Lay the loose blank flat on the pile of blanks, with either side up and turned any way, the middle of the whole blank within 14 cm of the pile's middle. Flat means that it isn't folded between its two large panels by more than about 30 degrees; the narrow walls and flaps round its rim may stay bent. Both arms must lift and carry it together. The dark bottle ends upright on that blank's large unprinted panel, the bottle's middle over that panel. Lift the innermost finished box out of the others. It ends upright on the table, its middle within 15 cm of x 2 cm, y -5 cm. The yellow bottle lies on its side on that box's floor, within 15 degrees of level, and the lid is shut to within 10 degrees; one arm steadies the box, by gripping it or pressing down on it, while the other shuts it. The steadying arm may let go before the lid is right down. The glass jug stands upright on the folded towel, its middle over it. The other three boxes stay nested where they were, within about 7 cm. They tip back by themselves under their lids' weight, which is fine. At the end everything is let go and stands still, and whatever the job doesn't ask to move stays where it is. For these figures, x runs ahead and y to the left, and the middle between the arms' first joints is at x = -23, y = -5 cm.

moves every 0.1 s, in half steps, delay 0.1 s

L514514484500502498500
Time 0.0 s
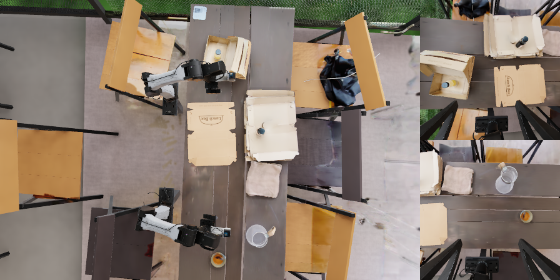C588 R504921160546589498499498400095 L509921334546588496496497400095

L530530468500506496500
L552554446500510494500
L570562432498510488500
L586564424498510482500
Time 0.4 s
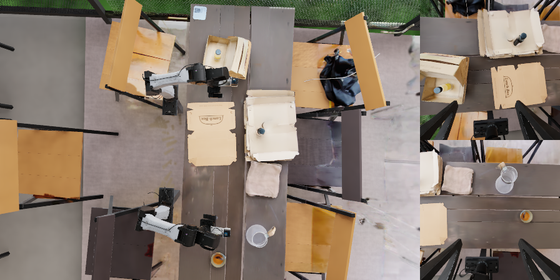C588 R504921160546589498499498400095 L513929328544589493490497401095

L598564420498508478500
L608566418498508476500
L612568418498508476500
L612568416498508476500
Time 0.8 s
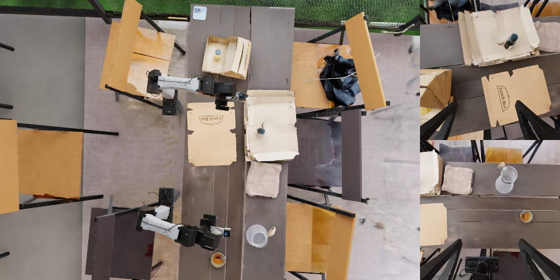C588 R504921160546589498499498400095 L524943314547587488480497402095

L612564414496508476500
L610564412496510476500
L610564412496510476500
L606564412496510476500
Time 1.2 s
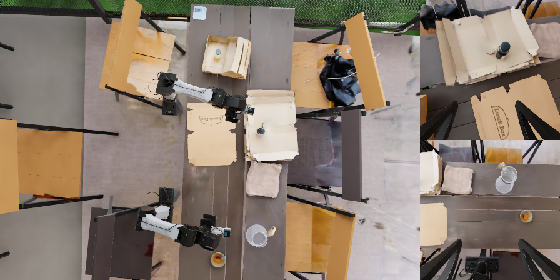C588 R504921160546589498499498400095 L539957300551584484473498404095

L602562412496510476500
L588548426494508478500
L578532436494508480500
L558500460494504480500
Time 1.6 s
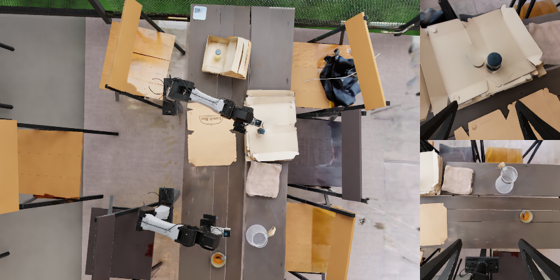C588 R504921160546589498499498400095 L550972288553582480466499406095

L544480474496502482500
L528472484496500486500
L522476488498500490500
L518480490498500492500
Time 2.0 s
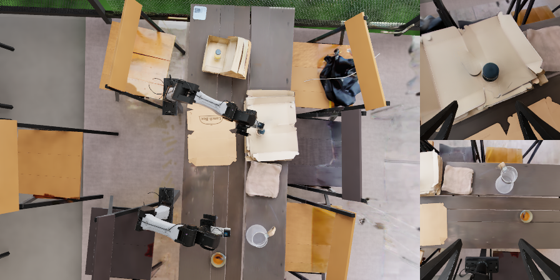C588 R504921160546589498499498400095 L555973285557579478465499406095

L516484492498500494500
L512488494
L506496496
hold
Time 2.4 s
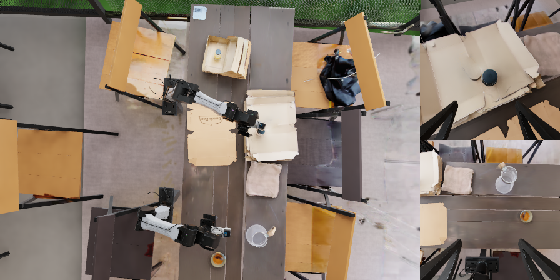C588 R504921160546589498499498400095 L557970284559577477465499406095

L500504500
hold
hold
hold
